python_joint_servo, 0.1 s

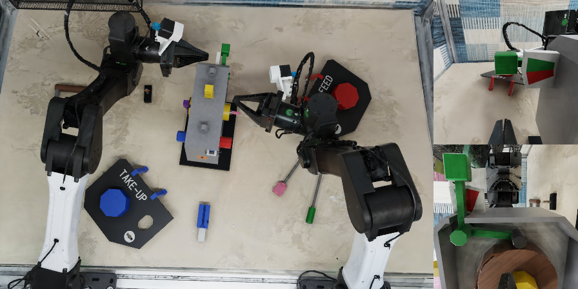R joints 13 118 50 66 -57 86, 409 -58 142, 33 94 -4, 1 -4 -100, 2. L joints -12 150 108 41 85 0, 518 30 143, -10 -99 0, -99 10 0, 0. Camera 33 -11 1002, 30 0 -95, 3 -100 1
right.servo_j([0.232, 2.064, 0.865, 1.143, -0.996, 1.494])
right.gripper.move(0.002)
left.servo_j([-0.204, 2.614, 1.894, 0.720, 1.477, 0.008])
left.gripper.move(0.000)

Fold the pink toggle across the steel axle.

right.servo_j([0.229, 2.050, 0.782, 1.189, -0.982, 1.493])
right.gripper.move(0.001)
